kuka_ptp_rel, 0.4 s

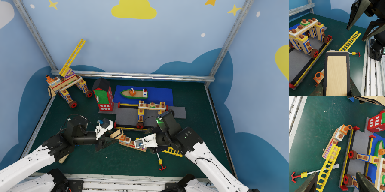R joints 38 59 60 -57 -16 -69, 178 -110 206, 25 54 -81, 87 24 43, 62. L joints -39 54 37 -13 32 8, 185 45 207, 25 -87 -42, -93 -34 15, 31. Camera -115 -76 901, 62 -1 -78, 3 -100 3

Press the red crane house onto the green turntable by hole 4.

R: PTP_REL {A1 -0.43, A2 6.68, A3 0.35, A4 0.20, A5 0.67, A6 12.73}
R: GRIP(62.2)
L: PTP_REL {A1 8.34, A2 -4.82, A3 -8.46, A4 12.16, A5 3.60, A6 6.72}
L: GRIP(0.0)
